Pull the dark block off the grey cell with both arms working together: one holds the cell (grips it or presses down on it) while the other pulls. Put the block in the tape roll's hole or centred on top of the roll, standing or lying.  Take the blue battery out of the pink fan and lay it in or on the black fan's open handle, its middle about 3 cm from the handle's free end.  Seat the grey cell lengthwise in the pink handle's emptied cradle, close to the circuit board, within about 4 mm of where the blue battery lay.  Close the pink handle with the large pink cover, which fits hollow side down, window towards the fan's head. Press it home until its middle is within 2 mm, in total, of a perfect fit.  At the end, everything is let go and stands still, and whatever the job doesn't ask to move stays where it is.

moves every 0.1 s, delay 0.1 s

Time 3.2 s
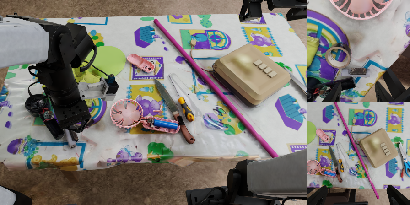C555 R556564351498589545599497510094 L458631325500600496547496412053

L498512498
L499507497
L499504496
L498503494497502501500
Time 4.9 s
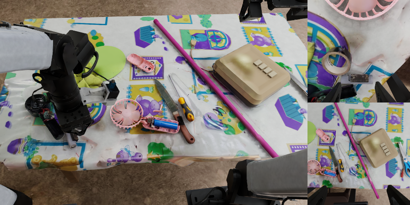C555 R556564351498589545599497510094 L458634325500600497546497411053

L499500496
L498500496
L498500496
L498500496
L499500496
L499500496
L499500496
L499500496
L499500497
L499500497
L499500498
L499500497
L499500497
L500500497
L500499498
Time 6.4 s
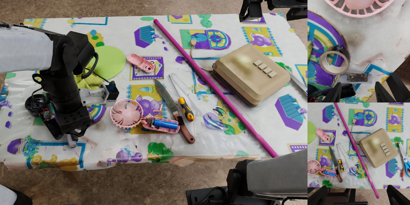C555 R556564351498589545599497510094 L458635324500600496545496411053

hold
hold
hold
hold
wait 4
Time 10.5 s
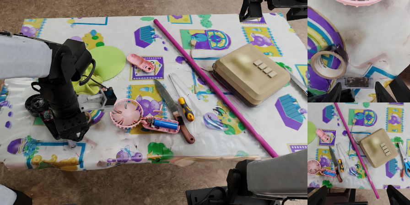C555 R556564351498589545599497510094 L456639323500600496545496411053

L499508498
L499508499
L499505499
L499503500
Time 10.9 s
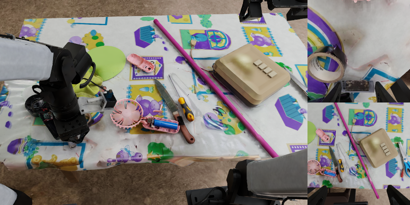C555 R556564351498589545599497510094 L456641323500600496545496411053

L500502499
hold
L500502499
L500502499
L500502498
L500502498
L500502498
L500502498
L500502498
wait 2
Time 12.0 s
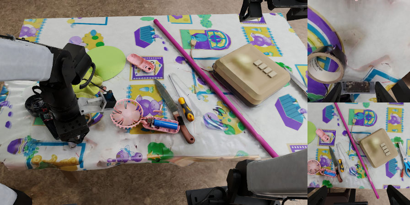C555 R556564351498589545599497510094 L456641323500600496545496411053

hold
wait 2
L500500500499500499493
L500500500499500499493
L500499500500500499486
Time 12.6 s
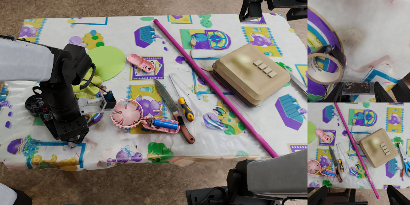C555 R556564351498589545599497510094 L456642322500600495545496411047

L501499500500500499486
L501498500500500499486
L501498500500500499486
L501498500500500499493
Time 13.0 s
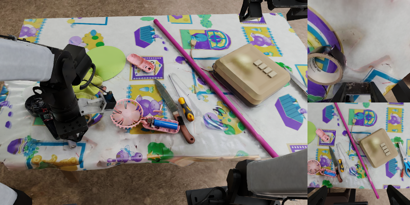C555 R556564351498589545599497510094 L456642322500600495545496411037

L501498500500500499493
L501495500500500499493
L502492501
L505484501
L507476502
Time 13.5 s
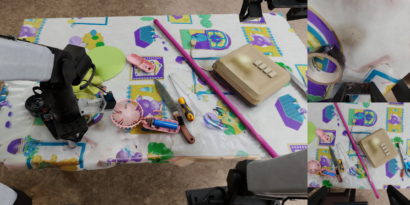C555 R556564351498589545599497510094 L456641322499600494545495411037

L511470505501493498490
L513466505501487496490
L514470504500475493490
L513474504498465491490
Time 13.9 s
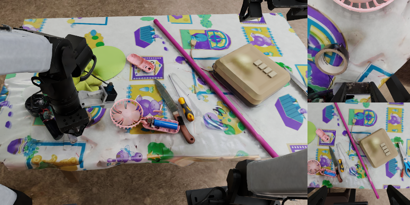C555 R556564351498589545599497510094 L458634324502600495553495415037

R494504499500500503493 L514477504496455489490
R488507498501500507493 L514478507495449487490
R472516497502500516486 L514478509494444486490
R456520495504500525486 L516477511493442485490
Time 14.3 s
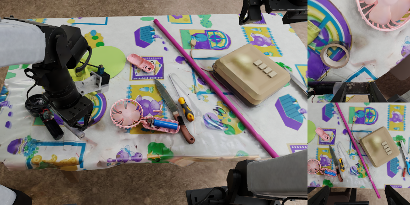C555 R554568350495590543600501509084 L461631326514599493583485446037

R439525494504499535486 L517476512491441484490
R429526496504499542486 L518475513490441484490
R423526498501498546486 L518474514488442483490
R421524500498496548486 L518474514486442483490
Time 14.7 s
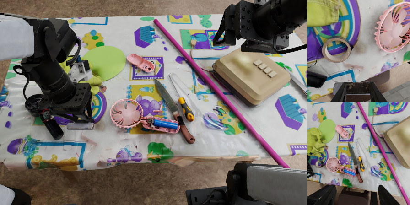C555 R536582345466585540594533509061 L464627329529596495596471499037

R420520501495493548489 L518473516484443482490
R420518501492491547494 L518473517483444481490
R424514500490488544500 L518472518482446481490
R427512500488486541500 L518472518481448480490
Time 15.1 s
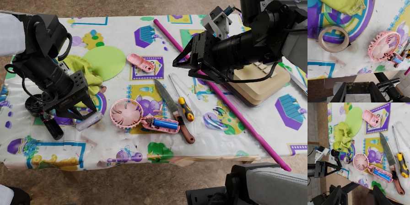C555 R514596342432568527572569506051 L467623332544590498576464554036

R436509501487485536500 L517472518480452481490
R443506499488485532500 L516473517479454481490
R452499499492486526500 L515474516480459482490
R458497497494486521500 L515474516481463482490
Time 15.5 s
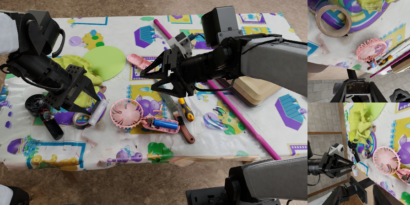C555 R497605342413549506549587498051 L469620335557582502539471587036

R465494497497487516500 L513475514482468483490
R470495497499488512500 L512476513483471484490
R478494497501491509500 L511478512485475485490
R483492498502493507500 L510479511486478486490
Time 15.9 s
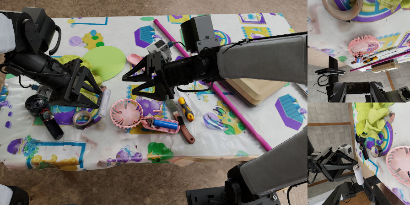C555 R488608341409541495541591498051 L472617337565576505509486599036

R489489500502495505500 L509480510488481488490
R493490500502496504500 L508482509489483489490
R495491500501497504500 L507483508492487490490
R495491499501497504500 L506485507494490491490
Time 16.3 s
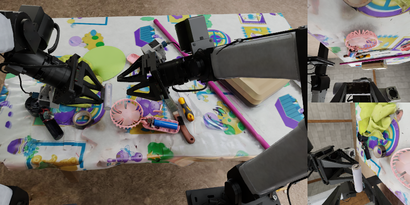C555 R487607341408539494539592499051 L473615339570571507493498600036

R496492499501497504500 L505486505497493493490
R496492499501497503500 L504488504498496495490
R496493499501497503500 L503489503500497496490
R496493499501497503500 L503489503500498496490
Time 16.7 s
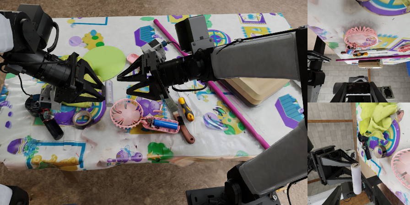C555 R487607341408539494539592500051 L473614339571570507488501599036

R496493499501497503500 L503489503501498496490
R496493499501497503500 L503489503501498496490
R496493499501497503500 L503489503501498496490
R496493499501497503500 L503489503501499496490
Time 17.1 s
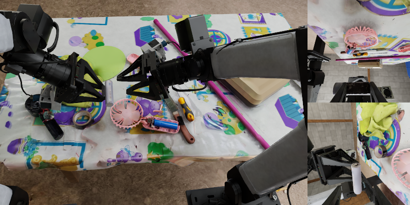C555 R487607341408538493538592500051 L473614339571570508488502599036

R497495500501498502500 L503489503501499496490
R499497500 L503489503501499496490
R499498500 L503489503501499496490
L503489503501499496490
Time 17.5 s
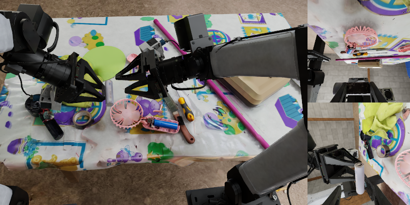C555 R486606341407537492537593500051 L473614339571570508488502599036

L503490503501499496490
L502490503501499497490
L502491503
L501492503
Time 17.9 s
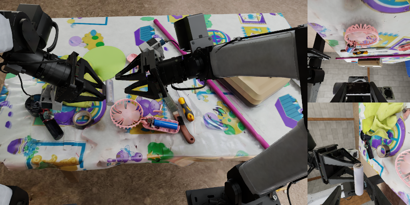C555 R486606341407537492537593500051 L474614339573568508487503599036

L501493502
L501493502
L501493502
L501493502
L501493502
L501493502
L501494502
L500495501
L500497500
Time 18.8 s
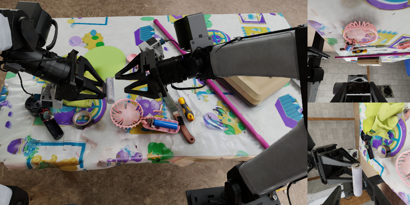C555 R486605341407537492537593501051 L474612340573567509487502599036

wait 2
R497501499500499500500
R494502499500497500500
R491503498500496500500
R490504498500496500500
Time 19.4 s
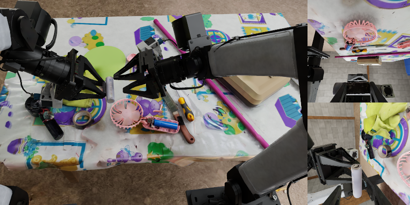C555 R484605341407536490536593503051 L474612340574567509487502599036

R491504497499497500500
R492503498499497500500
R495502500
R495502500
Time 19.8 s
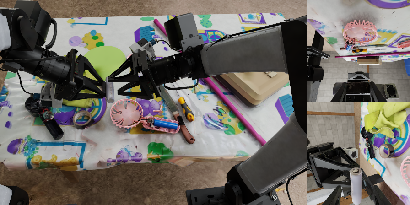C555 R481606340408536486536593504051 L474612340574567509487502599036

R494503499500498500500
R494503499
R497503500
R500502500
